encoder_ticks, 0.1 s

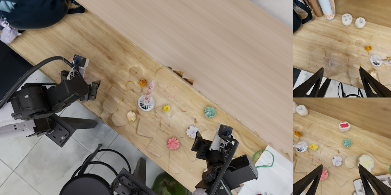R joints -22 87 64 -39 -28 -38, 365 -307 153, 57 28 -77, 41 -91 -3, 82. L joints -30 63 53 -50 -25 -39, 265 176 179, 61 15 -78, 27 -96 2, 83. Camera 261 -98 868, 11 8 -99, 60 -80 0
1794,3040,2780,1605,1727,1614,82,1707,2767,2649,1479,1761,1604,83

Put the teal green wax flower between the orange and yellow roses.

1841,3215,2896,1629,1755,1566,78,1909,2690,2629,1468,1945,1897,88
